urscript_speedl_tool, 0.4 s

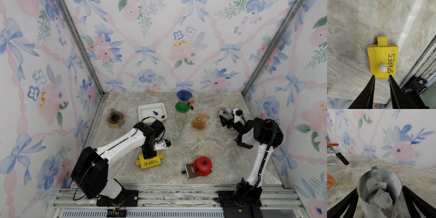R 443 827 621, -45 4 89, 89 -2 45, 92. L -69 784 316, 1 100 1, 27 1 -96, 29. Camera 879, 1 78 63, 100 -1 0

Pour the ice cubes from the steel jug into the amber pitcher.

speedl(in_tool([-0.001, -0.002, 0.001, 0.00, 0.00, 0.00]), a=5) # right
rq_move(1) # right
speedl(in_tool([0.000, 0.000, 0.000, 0.00, 0.00, 0.00]), a=5) # left
rq_move(172) # left
